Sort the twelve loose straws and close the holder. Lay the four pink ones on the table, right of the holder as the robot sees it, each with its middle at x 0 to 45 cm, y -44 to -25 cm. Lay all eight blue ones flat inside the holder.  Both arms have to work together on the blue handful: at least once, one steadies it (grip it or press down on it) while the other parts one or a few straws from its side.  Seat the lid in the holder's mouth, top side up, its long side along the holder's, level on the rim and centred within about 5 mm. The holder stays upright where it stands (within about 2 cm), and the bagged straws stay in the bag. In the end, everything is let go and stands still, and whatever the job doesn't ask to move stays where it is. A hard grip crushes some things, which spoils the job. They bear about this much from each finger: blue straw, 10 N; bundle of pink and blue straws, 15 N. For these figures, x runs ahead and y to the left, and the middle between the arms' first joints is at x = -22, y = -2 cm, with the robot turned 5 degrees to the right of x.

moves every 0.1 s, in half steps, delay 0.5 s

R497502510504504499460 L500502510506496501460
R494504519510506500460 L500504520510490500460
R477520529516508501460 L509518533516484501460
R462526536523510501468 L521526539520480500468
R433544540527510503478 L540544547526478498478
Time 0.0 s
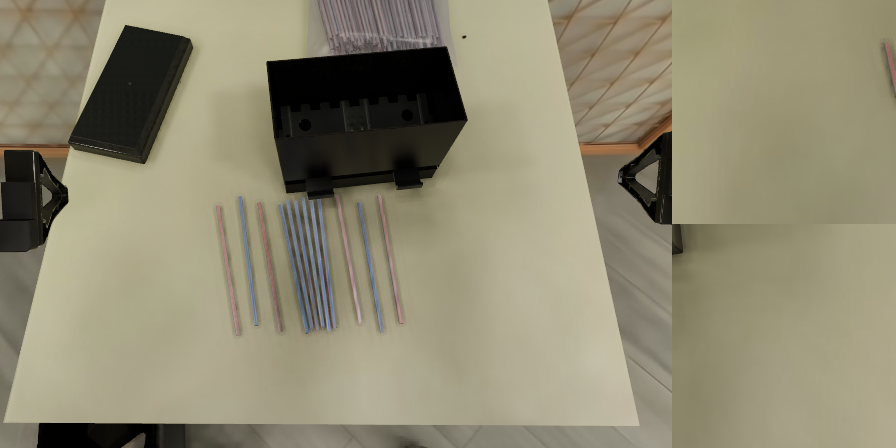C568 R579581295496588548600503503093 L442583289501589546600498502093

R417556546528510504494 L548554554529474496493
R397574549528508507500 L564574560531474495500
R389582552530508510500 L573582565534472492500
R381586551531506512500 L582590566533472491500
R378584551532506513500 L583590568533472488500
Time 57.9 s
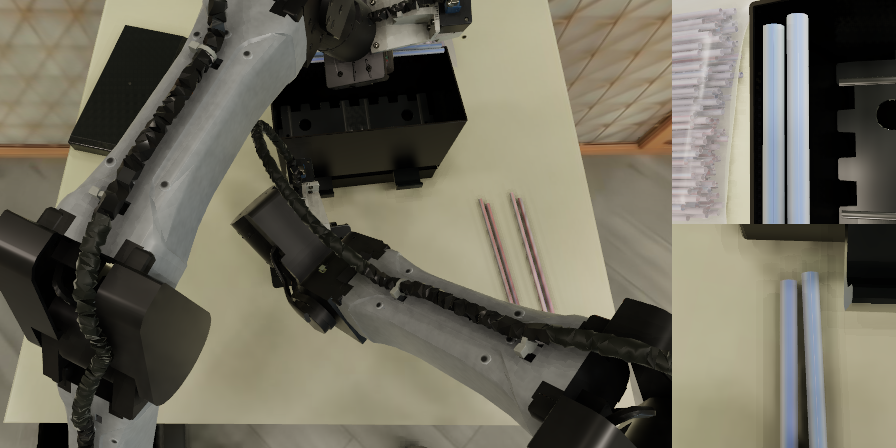C568 R500650305489585552598502518033 L522606347545577544512544411012

R502504499
R502504499
R502504499
R502504499
R502504499
R502504499
R502504499
R500504497
R500504497
R500504497
R502504499
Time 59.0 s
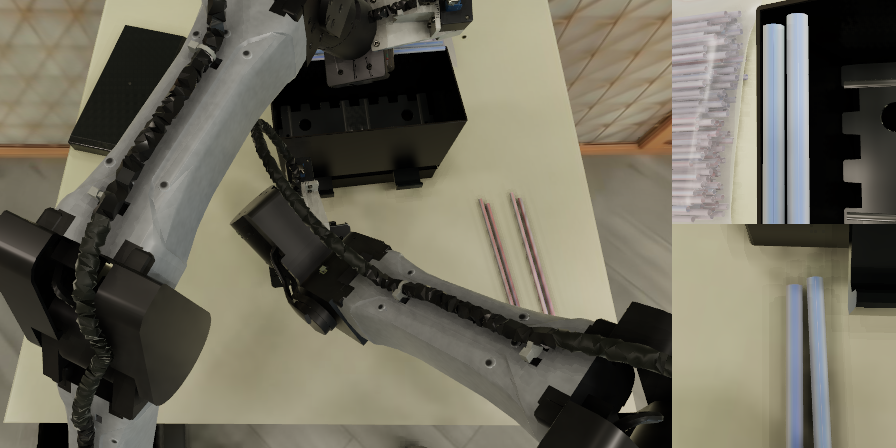C568 R500649305488584553598502519033 L522606347546577544511544411012

R505508496496498498500
R506514495
R509516496
R511520494496498495500
R509522498496498495500
R504516499
R504522499496498495500
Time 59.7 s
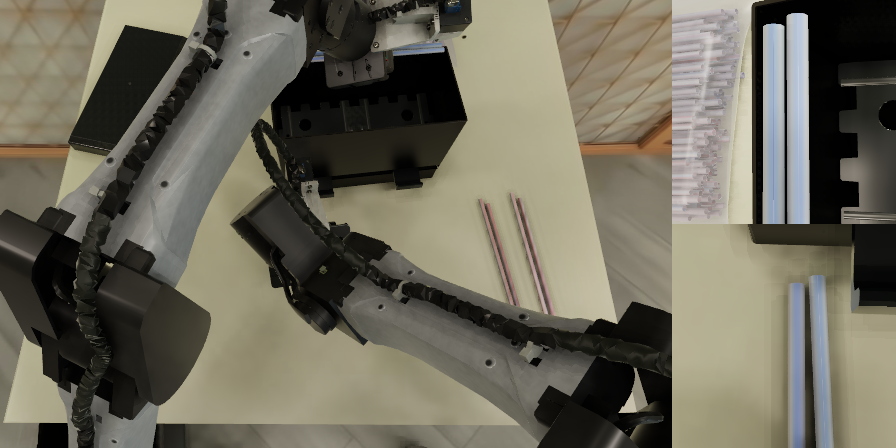C568 R500649305488584552598503519033 L522606347545577544511544411012

R506528498495498494500
R507528500497500492500
R509530498496500491500
R509530498495500494500
R510526500497500492500
R509528498497500492500
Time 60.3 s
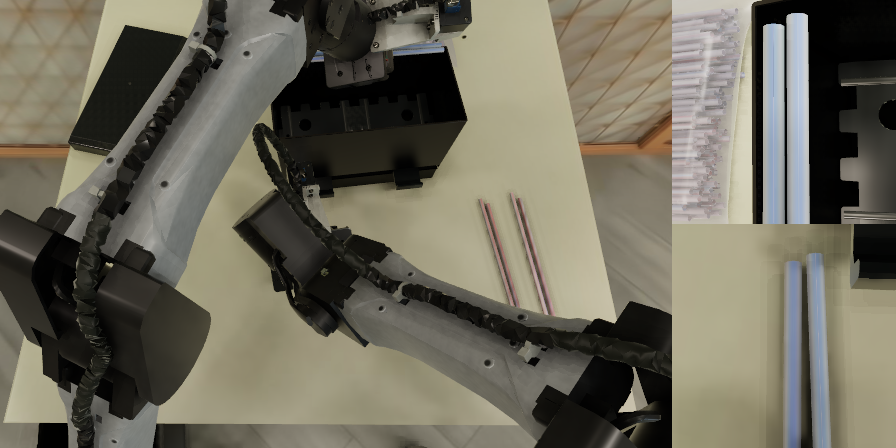C568 R500651304488585551598502519033 L522606347545577544511544411012

R509530498494500492500
R510530500497500492500
R510530500497500492500
R509528498497500492500
R510528500497500492500
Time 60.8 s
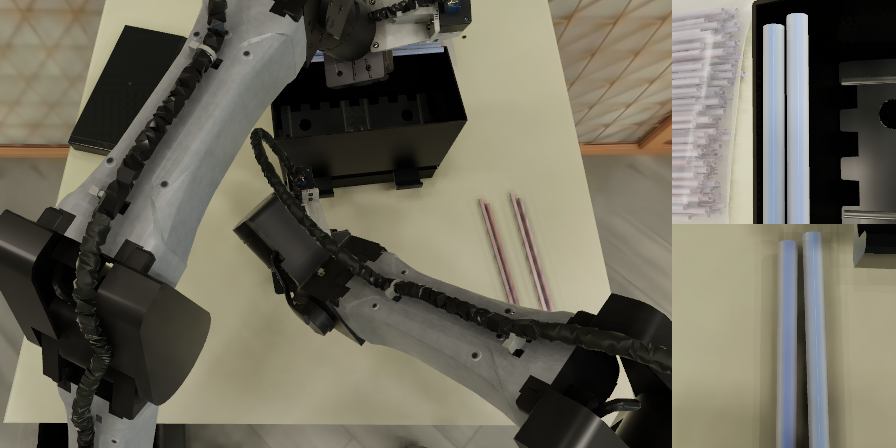C568 R501653303490586549598501520033 L522606347545577544511544411012

R500500500500500500500
hold
hold
hold
R503502500500500500477 L500504500
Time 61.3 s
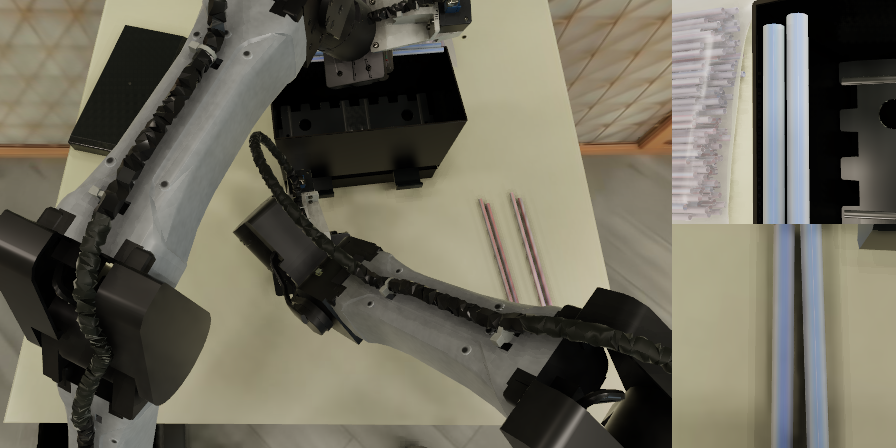C568 R501655303491587548598500520033 L522606347545577544511544411012

R503502500500500500476 L498510501498498501500
R503502500500500500488 L498526504492496503500
R502502499 L498540507491496504500
L497568510484494509500
L497596512478492511500
L498622514472492513500
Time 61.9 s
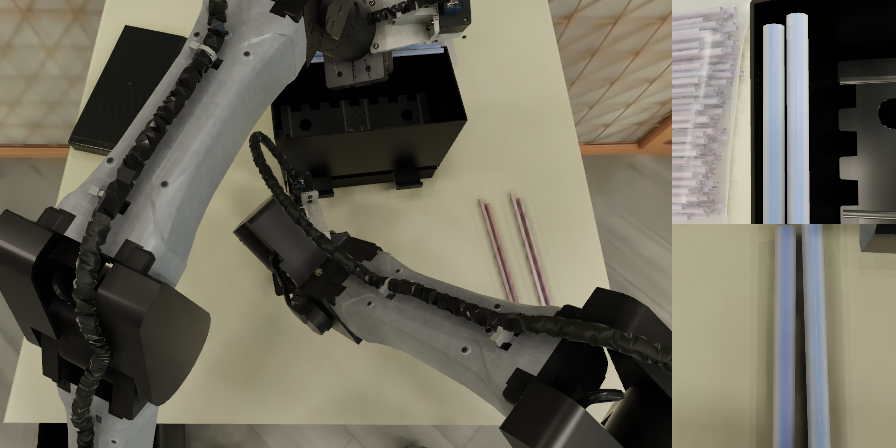C568 R501655303490587548598500520017 L522607347545578544511544411012

L498632511469492515500
L498616511474492512500
L499594508477492509500
L502568506485494506500
L503552508488496504500
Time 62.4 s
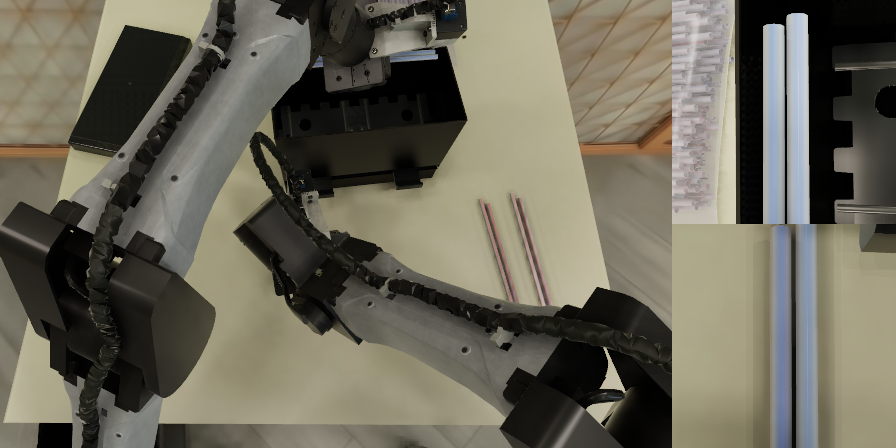C568 R501655303490587549598500520012 L521612348542580542512541410012

L502542503490496503511
L503538500491498502511
L502538499490498503507
L500538497490498503500
L500538497490498503500
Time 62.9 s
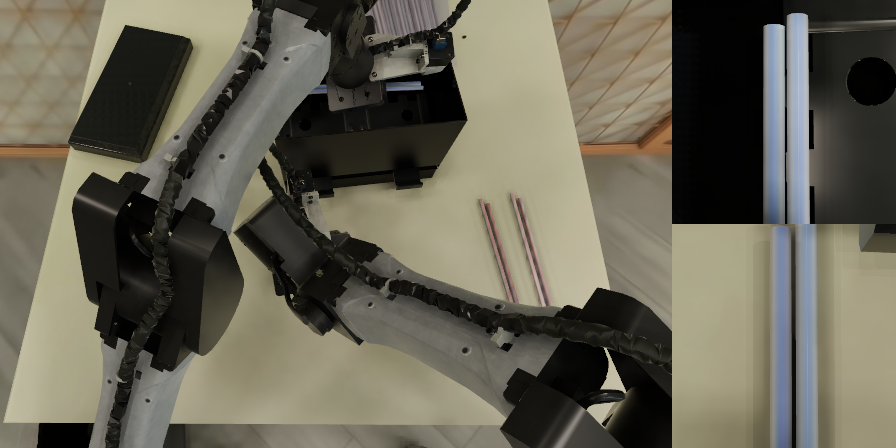C568 R501655303490587549598500520012 L521627350536587534512532406012

L500540497490498503500
R506498491499502498500 L500536497491498502500
R510496483 L502522496494498502500
R513486463499498496500 L503494500502498499500
R512476446498492494500 L504476502506500498500
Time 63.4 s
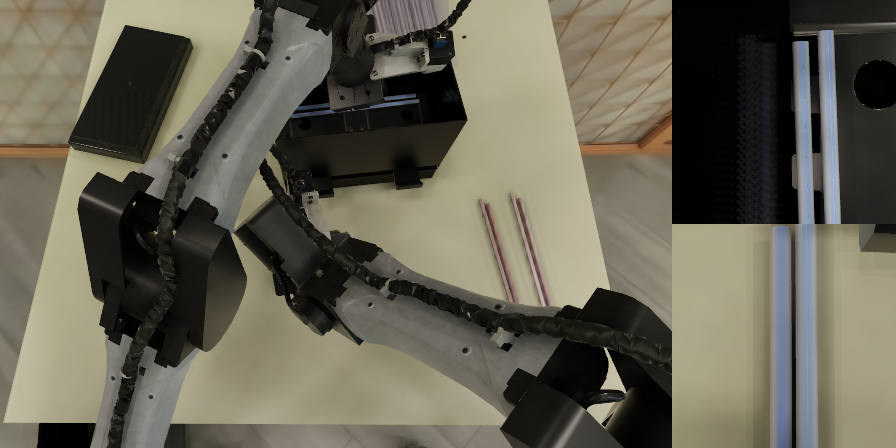C568 R501655303490587549598500520012 L521627351536587534512532406022

R521460452503474490500 L504446499515502496500
R531446472507460490500 L505418496521504495500
R555430487509442486500 L507372492530504490500
R571422495511428482500 L508326494542506486500
R581402495513420480500 L496312501547498480500
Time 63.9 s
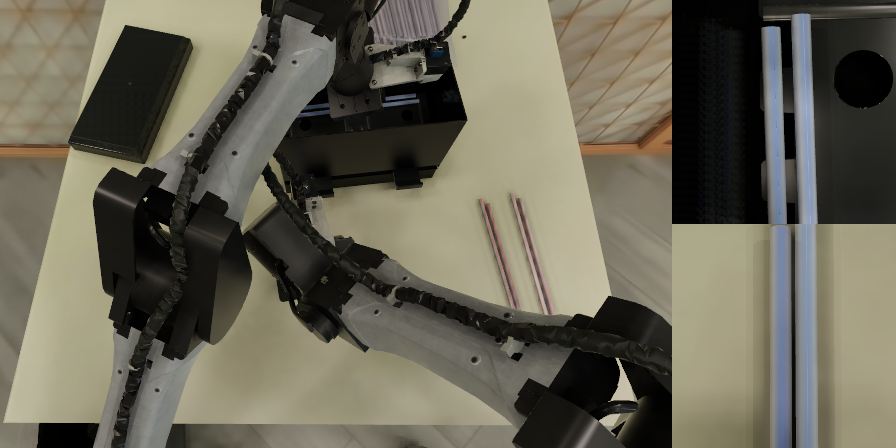C568 R503655300491587548598499520012 L521632350534589531513528405022

R576388488512414479500 L480322503547490475500
R543368488514412482500 L442370503537476473500
R516356488515414484500 L411408504528464467500
R483348510520412490500 L365438503521452465500
R469346528525412494500 L343442500519444461500
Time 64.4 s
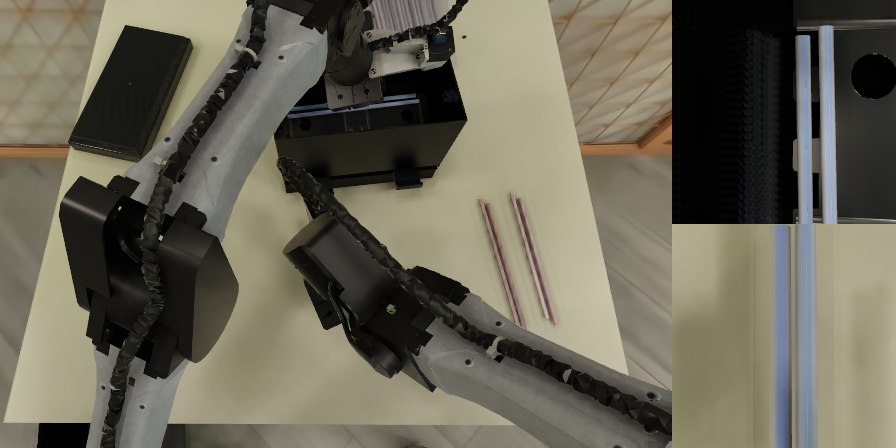C568 R514644294484587547589492545012 L520620350537585538514536408022

R467378559528414494500 L336438497521440457500
R464406582527414493500 L337434499525440457500
R464452609523416491500 L344448521527436455540
R466474625520420490500 L349464542528434457540
R468486628517426492500 L370498577525432457540
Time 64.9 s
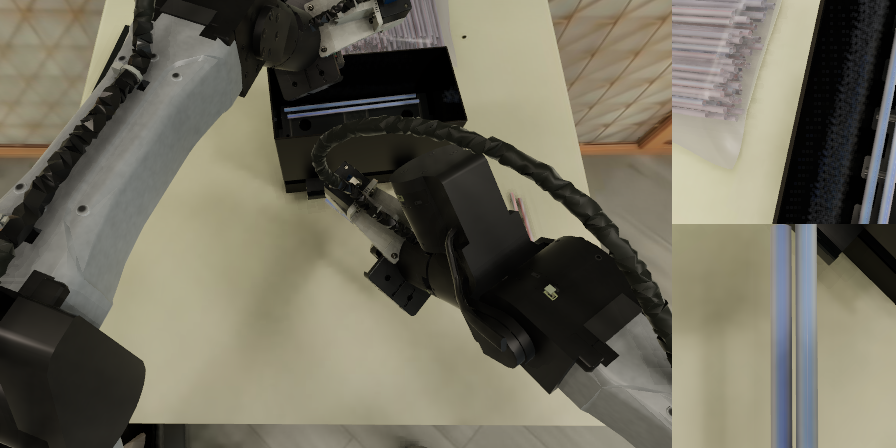C568 R521616296469583546558479578012 L503607347537575556538543418022

R470490624515432494500 L384526596523432458530
R473492607514442495500 L399558615519432461520
R476498592512450496500 L405584620513432463506
R481504569509462498500 L406582622512432466500
R486508558507470500500 L406562625516432468500
